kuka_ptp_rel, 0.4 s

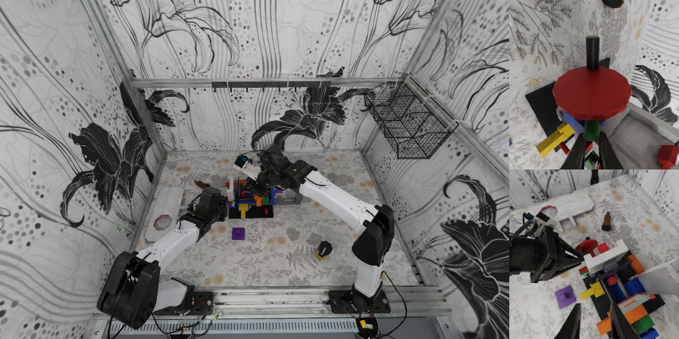R joints 45 109 107 -44 -14 -13, 335 85 255, 32 64 -70, 90 -44 0, 31. L joints -22 74 38 -7 -3 -107, 340 187 123, 72 -20 -66, 68 3 73, 11. Camera -129 58 895, 64 0 -77, -1 -100 -1

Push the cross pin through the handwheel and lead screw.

R: GRIP(30.8)
L: PTP_REL {A1 0.16, A2 -0.97, A3 -0.04, A4 -0.31, A5 0.25, A6 0.24}
L: GRIP(28.9)
